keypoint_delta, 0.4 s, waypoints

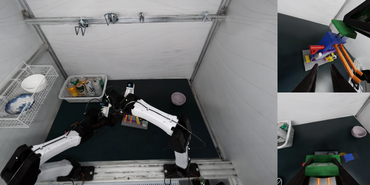R -49 624 478, 14 60 78, 98 1 -19, 48. L -130 712 420, 72 36 60, 69 -52 -51, 30. Camera 879, 0 76 65, 100 1 0

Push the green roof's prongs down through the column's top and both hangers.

R499503501506502498497502499 L500500500503497498497502502
